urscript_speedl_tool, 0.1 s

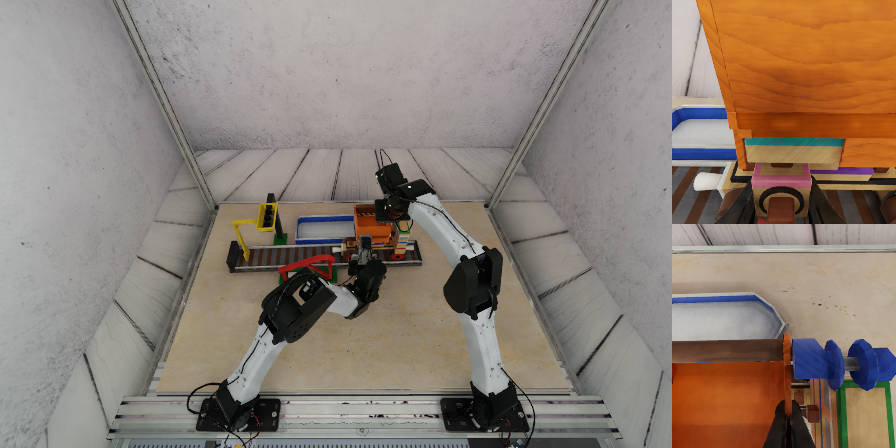R 157 697 643, -3 85 52, 100 1 4, 4. L 78 781 577, -3 14 99, 100 0 3, 31. Camera 880, -1 75 66, 100 1 0

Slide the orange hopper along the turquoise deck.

speedl(in_tool([-0.008, 0.004, 0.015, -0.03, -0.04, -0.02]), a=5) # right
rq_move(255) # right
speedl(in_tool([0.027, 0.005, -0.003, 0.00, 0.04, -0.05]), a=5) # left
rq_move(255) # left
